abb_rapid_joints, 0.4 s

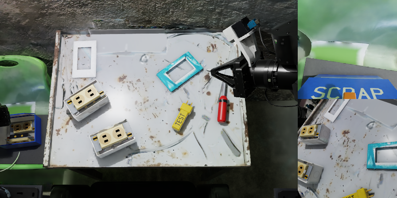R joints 31 79 55 -19 -30 11, 280 -132 844, 27 76 -58, 63 -60 -49, 0. L joints 32 154 41 52 12 21, 305 545 438, 52 7 -85, 13 -99 0, 12. Camera -1 -8 1504, 31 4 -95, 1 -100 -3
T_ROB_R: MoveAbsJ [31.3,78.6,55.0,-19.4,-30.5,11.5], vmax, fine, tool0;
T_ROB_R: g_MoveTo 0.0;
T_ROB_L: MoveAbsJ [31.7,153.9,41.3,51.6,12.3,20.5], vmax, fine, tool0;
T_ROB_L: g_MoveTo 12.0;

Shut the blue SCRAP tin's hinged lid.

T_ROB_L: MoveAbsJ [35.1,155.8,37.6,49.8,11.6,25.4], vmax, fine, tool0;
T_ROB_L: g_MoveTo 9.9;
